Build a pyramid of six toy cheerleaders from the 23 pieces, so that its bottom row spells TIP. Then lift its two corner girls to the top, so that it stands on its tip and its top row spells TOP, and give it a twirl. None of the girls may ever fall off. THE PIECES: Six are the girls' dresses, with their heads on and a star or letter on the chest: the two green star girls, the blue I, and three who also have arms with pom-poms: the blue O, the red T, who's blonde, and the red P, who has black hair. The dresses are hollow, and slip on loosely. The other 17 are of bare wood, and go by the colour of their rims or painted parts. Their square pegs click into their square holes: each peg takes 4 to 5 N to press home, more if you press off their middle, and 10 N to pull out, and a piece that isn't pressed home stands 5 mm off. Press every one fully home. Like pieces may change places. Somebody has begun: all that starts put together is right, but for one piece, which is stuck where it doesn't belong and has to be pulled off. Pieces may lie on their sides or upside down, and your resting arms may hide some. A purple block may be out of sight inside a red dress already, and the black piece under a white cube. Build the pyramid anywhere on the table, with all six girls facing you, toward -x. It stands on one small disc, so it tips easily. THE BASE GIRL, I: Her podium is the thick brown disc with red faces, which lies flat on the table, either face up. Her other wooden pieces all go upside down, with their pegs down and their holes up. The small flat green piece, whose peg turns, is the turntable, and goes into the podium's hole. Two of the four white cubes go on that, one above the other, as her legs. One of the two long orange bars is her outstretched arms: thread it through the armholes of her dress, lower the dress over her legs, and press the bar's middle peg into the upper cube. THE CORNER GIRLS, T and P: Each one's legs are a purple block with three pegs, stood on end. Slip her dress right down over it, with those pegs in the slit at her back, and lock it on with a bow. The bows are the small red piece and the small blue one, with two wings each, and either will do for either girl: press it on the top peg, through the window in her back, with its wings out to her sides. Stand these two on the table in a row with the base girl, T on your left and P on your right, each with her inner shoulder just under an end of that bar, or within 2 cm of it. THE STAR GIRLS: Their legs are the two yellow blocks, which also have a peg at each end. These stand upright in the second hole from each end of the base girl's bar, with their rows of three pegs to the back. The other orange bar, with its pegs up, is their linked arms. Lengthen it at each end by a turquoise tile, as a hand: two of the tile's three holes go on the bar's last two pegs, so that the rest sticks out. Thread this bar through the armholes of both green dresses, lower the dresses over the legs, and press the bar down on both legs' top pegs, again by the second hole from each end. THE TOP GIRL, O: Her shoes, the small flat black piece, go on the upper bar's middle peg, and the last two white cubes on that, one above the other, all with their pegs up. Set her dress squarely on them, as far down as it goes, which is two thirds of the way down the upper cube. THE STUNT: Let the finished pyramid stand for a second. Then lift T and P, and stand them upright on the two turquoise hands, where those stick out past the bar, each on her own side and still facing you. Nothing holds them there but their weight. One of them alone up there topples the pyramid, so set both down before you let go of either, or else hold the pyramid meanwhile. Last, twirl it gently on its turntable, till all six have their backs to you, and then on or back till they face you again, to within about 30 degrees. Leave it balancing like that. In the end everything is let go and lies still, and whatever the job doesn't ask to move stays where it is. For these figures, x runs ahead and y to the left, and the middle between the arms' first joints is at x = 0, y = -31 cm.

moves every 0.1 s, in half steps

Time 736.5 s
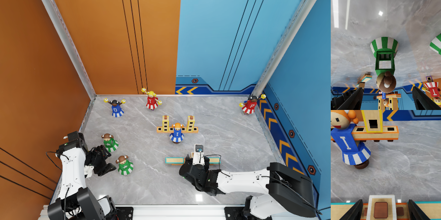C550 R537699347502549587600500497067 L440692333543586526449500586072

R489512498494496501500
R491508499
R493502500
R494498501
R494496501
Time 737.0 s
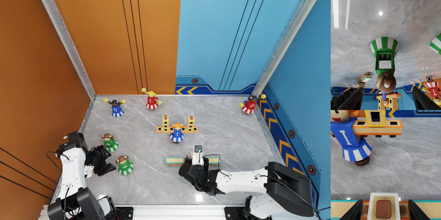C550 R537701347501550586600500499067 L440692333543586526449500586072

R497496501
R497496501
R496496502
R496496502
R496496502
R497496501
R497496501
R497496501
R497496501
R497496501
R497496501
R497496501
R497496501502500501460
R497496501502500501460
R497496501502500501460
R497498501500500500469
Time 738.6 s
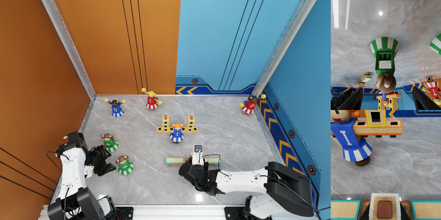C550 R537701347501550586600500499031 L440692333543586526449500586072

R497498501500500500470
R497498501502500501470
hold
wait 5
L503486499510506488500
L504472500520514477500
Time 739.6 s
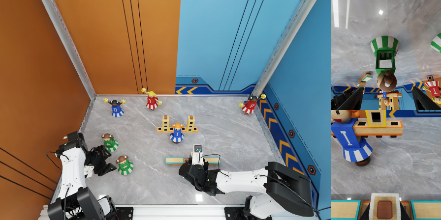C550 R536701347501550586600501499031 L440691333546585527450500587072

L501484498522510473500
L498498499520508477500
L498506499515504484500
L500512496510502485500
L498512499509500489500
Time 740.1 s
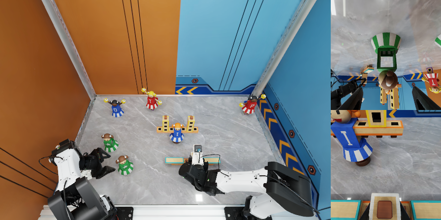C550 R536701347500550586600500499031 L440692332557576531451501587072

L496512500508500491500
L493512500508500491500
L492512502510498492500
L493508503509498494500
L495502504508500498500
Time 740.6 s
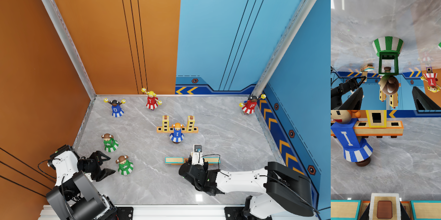C550 R536701347500550587600501499031 L439695331561572533449503586072

L496498507507500500500
L496498507
L495498504
L495498504
L496498502
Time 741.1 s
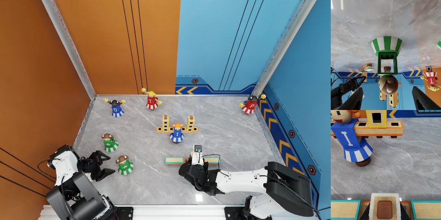C550 R536701347500550587600501499031 L439695332561572534450502586072

L498498503
L498498503
L498498503
L498498503
L498498503
L496500502
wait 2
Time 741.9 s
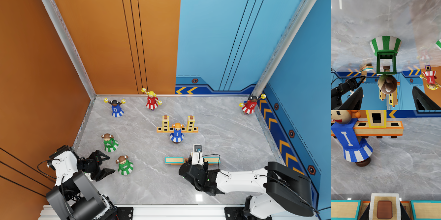C550 R536701347500550587600501499031 L439695332561571535449501586072

hold
hold
L503510514502496501500
L506522525503494502500
L515528529504492500500
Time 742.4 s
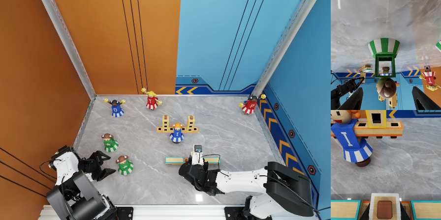C550 R536701347501550587600501499031 L440697333560571536449500586072

L519528529504494500500
L518524528503494502500
L517520530503494502500
L517518530505494503500
L517518530503494502500
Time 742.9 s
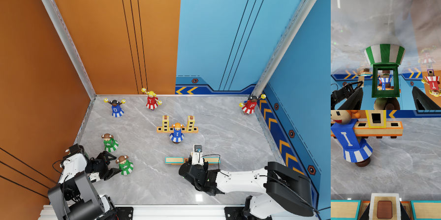C550 R536701347501550587600501499031 L445704336561571536449501586072

L508510524504494500500
L507508523504494500500
L510508518
L513510513
L511508512
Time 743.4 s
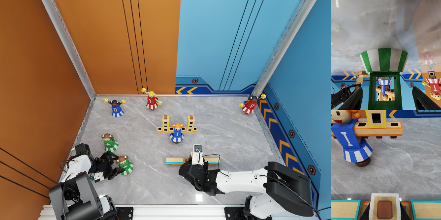C550 R536701347501550587600501499031 L448707338560571537448500585072

L510504511502500501500
L510502506
L511502502500502500500
L510504499
L506500502
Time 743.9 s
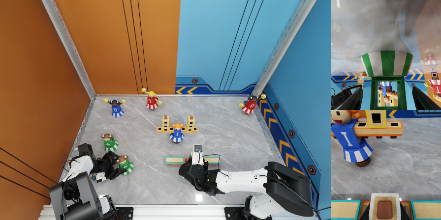C550 R536701347501550587600501499031 L449708338561571536449501586072

L504498505
L501496506
L501496506
L501496506
L501496506
L501496506
L501496506
L500496504
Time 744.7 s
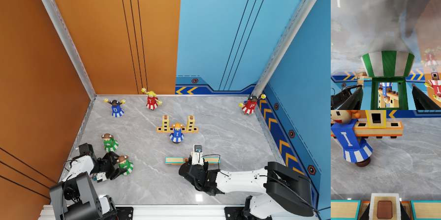C550 R536701347501550587600501499031 L450709338561571536449501586072

L498496503
L498496503
L498496503
L498496503
L498496503
L498496503
L498498503
hold
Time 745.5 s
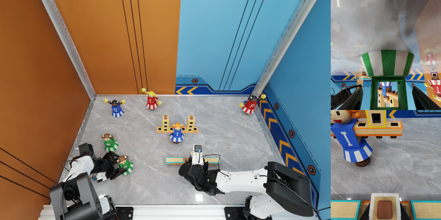C550 R536701347501550587600501499031 L450708338561571536448501586072

hold
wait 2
L500498500500500500460
L500498500500500500460
L500498500500500500460
L500498500500500500460
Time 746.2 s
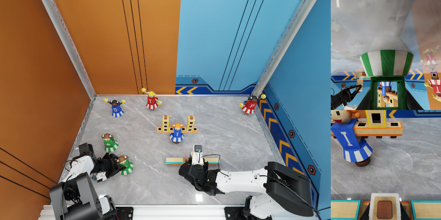C550 R536701347501550587600501499031 L450708338561571536448501586040

L500498500500500500461
L500498500500500500461
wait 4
R508488495497500493490 L504484493494502498490
R516476494495500490490 L507470485490502496490
R512456496496502491490 L506456487496506500490
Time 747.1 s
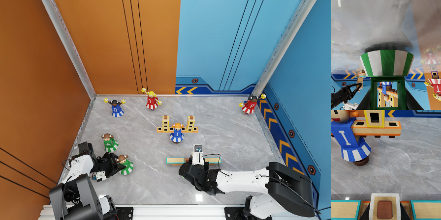C550 R537700347502551586600499499031 L450706338561571535449502586040

R506442499500502496490 L505454489501510503490
R476436504507504500490 L499464490507524507490
R460438507513506501490 L494474491515538510490
R438446503516506501490 L488486492517544511490
R428456501515506498490 L487494491518546509490
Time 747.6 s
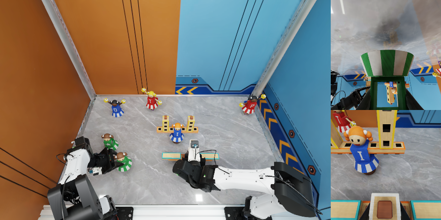C550 R530689348504547588600498497031 L449698338564571530463493593040

R439468499514506497490 L487498491516540508490
R438468496515506498490 L488498492516536505490
R437466491515506498490 L487498494516536505490
R427466489517504499490 L484498495515534502490
R423468484519504500490 L483496496515534502490
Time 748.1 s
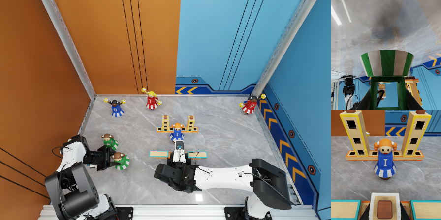C550 R516684347505540592600498496031 L447697339567570525481484597040

R426472482520502498490 L483498496514532500490
R426474479520502498490 L485496498514532500490
R455480485514502497490 L490500494510524499490
R454482483513502499490 L493500496507518500490
R458484480513500499490 L495502497504512498490
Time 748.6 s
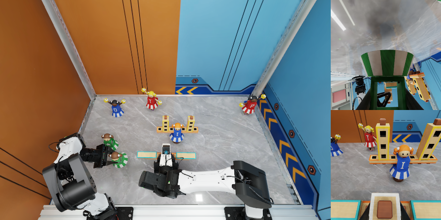C550 R500681343504531595600500496031 L444695340570568520497475597040

R448488477513498499490 L493504500502508497490
R453492477511498498490 L492504502502506497490
R461492482511500498490 L494502501502506497490
R476490489508500498490 L496502500
R488494492 L507502500498502496490
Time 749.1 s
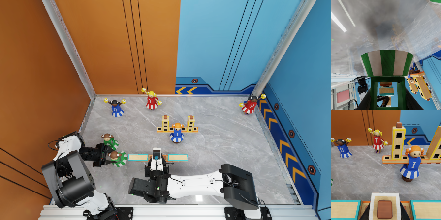C550 R492680339501527596600501498031 L443696341571568520500472596040

R493496496502500497490 L514504500495498497490
R492498497501498498490 L519504500495496497490
R492498497 L518504502495494497490
R494500498 L518504497498496496490
R495500497 L520504494498500496490
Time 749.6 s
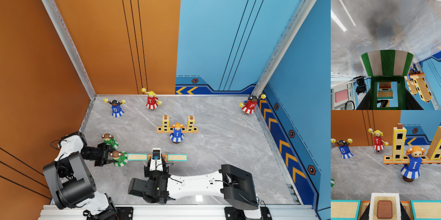C550 R491680339501527596600502499031 L445696341570568520498474597040

R497500498 L523504491
R498500496 L517502492
R498500496 L512502493
R498500496 L508502495
R498500496 L508504495
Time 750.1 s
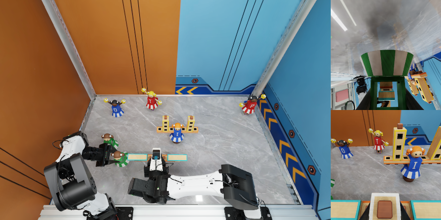C550 R491680339501527596600502499031 L447696341570569519499475597040

R498500496 L508504495
R498500496 L508504495
R498500496 L508502495
R497500498 L508502495
L506502494
L505502496
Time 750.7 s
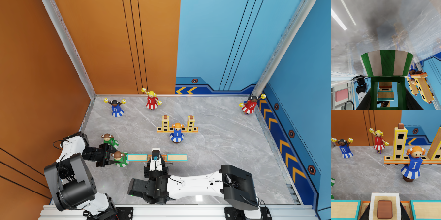C550 R491680339500527596600501499031 L447696341571568519499475597040

L505502496
L504502498
L504502498
L504502498
L504502498
L505502496
L504500498
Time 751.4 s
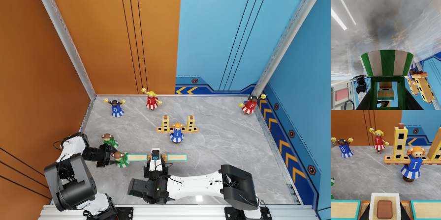C550 R491680339500527596600501499031 L447696340571568519498475597040

hold
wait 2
L507500500
L511500502
L515500498
L515500495
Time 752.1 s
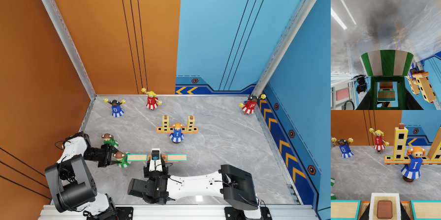C550 R490680339500527596600501499031 L449696340571567518499475597040

L512500496
L506500499
hold
hold
hold
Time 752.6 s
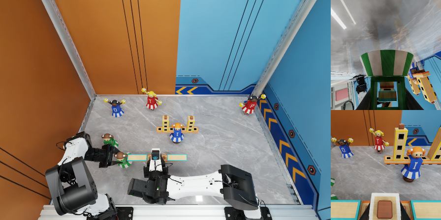C550 R490680339500526596600501499031 L450696340571568519499475597040

L503502502
L507502504
L510502504
L511500502
L511498502
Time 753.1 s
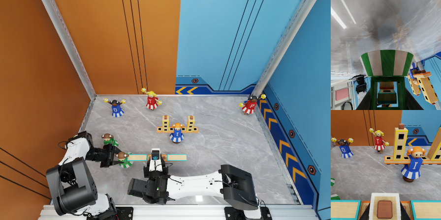C550 R490680339500526596600501499031 L452696340572567518499475597040

L511498502
L511498502
L511500502
L511500502
L512500500
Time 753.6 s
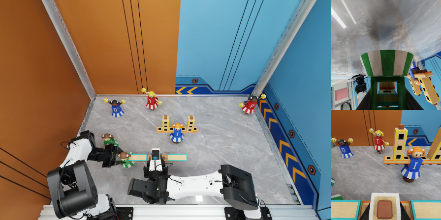C550 R490680339500526596600501499031 L454696340572568518499475597040

L507500500
hold
hold
hold
hold
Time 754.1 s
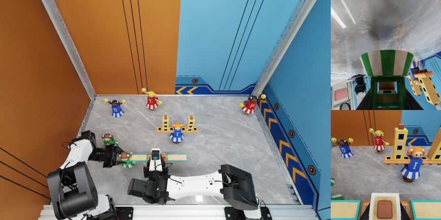C550 R490680339500526596600501499031 L455696340571568519498475597040

L507500504
L512500508501498498490
L516502508
L515502510
L522500510500496500490
